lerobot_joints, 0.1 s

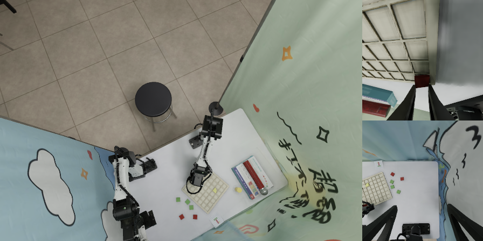R joints -12 76 98 -83 -6 -11, 277 -276 308, 50 -1 -87, -1 -100 1, 94. L joints -40 82 42 -56 -14 34, 168 142 27, 8 26 -96, -96 -24 -15, 24. Camera 133 -10 1358, -22 11 -97, 46 89 0
{"right_j1.pos": -12.4, "right_j2.pos": 76.2, "right_j3.pos": 98.2, "right_j4.pos": -82.6, "right_j5.pos": -5.6, "right_j6.pos": -11.1, "right_grip.pos": 100, "left_j1.pos": -40.2, "left_j2.pos": 82.4, "left_j3.pos": 42.1, "left_j4.pos": -55.8, "left_j5.pos": -14.5, "left_j6.pos": 33.5, "left_grip.pos": 25}

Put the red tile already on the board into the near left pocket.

{"right_j1.pos": -12.4, "right_j2.pos": 76.2, "right_j3.pos": 98.2, "right_j4.pos": -82.6, "right_j5.pos": -5.6, "right_j6.pos": -11.1, "right_grip.pos": 100, "left_j1.pos": -40.0, "left_j2.pos": 82.5, "left_j3.pos": 41.7, "left_j4.pos": -55.5, "left_j5.pos": -14.1, "left_j6.pos": 33.8, "left_grip.pos": 14}
